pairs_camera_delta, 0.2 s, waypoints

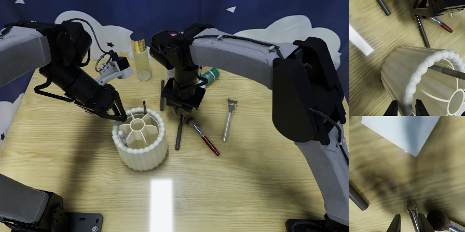R 20 -13 702, -5 55 83, 93 33 -16, 23. L -133 -1 592, 54 53 65, 69 17 -71, 24. Camera 616, -1 -53 -85

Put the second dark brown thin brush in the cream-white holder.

R: position x=-2 y=+4 z=+15 rotation rx=+0.5 ry=-0.1 rz=+0.7 grip=+1 | L: position x=+0 y=+1 z=+2 rotation rx=-0.7 ry=-0.4 rz=+0.4 grip=-4
